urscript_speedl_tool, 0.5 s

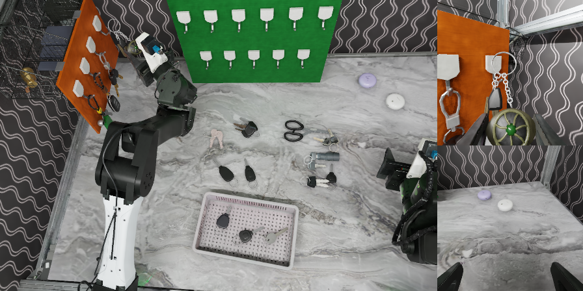R 366 781 343, 22 33 92, 97 4 -25, 90. L -285 633 615, -70 -26 67, 70 -4 72, 47. Camera 868, -10 89 45, 99 11 0

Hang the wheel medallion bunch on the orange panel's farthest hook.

speedl(in_tool([0.000, 0.000, 0.000, 0.00, 0.00, 0.00]), a=5) # right
rq_move(0) # right
speedl(in_tool([-0.003, 0.000, 0.000, 0.00, 0.00, 0.00]), a=5) # left
rq_move(134) # left
